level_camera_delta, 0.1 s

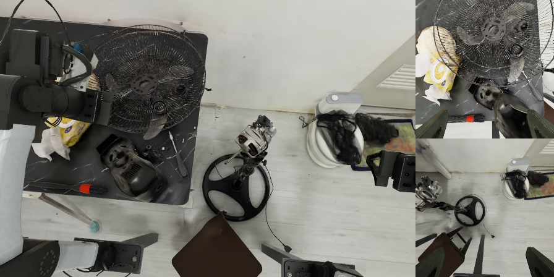R 383 508 109, 1 88 47, 100 2 -6, 92. L -265 527 248, 3 92 39, 98 5 -19, 92. Camera 820, 0 95 30, 100 0 0

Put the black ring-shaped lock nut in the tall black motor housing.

L519516526496510504496
